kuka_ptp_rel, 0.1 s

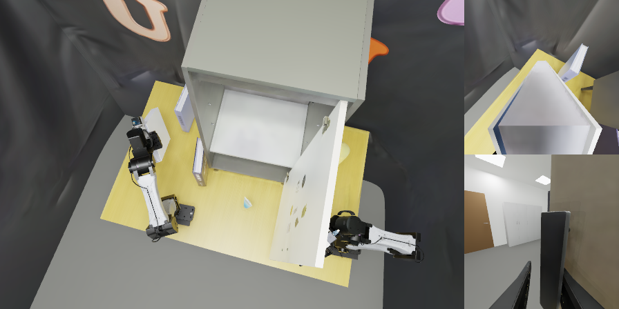R joints 89 56 70 3 -47 13, -117 -119 512, -72 66 20, 67 74 -1, 39. L joints 27 59 79 -62 8 -5, 255 505 324, 72 21 -66, 41 -90 16, 31. Camera -148 83 1519, 30 6 -95, 19 -98 0

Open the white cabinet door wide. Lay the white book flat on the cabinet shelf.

R: PTP_REL {A1 -0.69, A2 -0.30, A3 -0.30, A4 0.39, A5 -0.78, A6 0.30}
R: GRIP(38.2)
L: PTP_REL {A1 0.26, A2 -0.17, A3 -0.15, A4 0.27, A5 0.18, A6 -0.58}
L: GRIP(0.0)
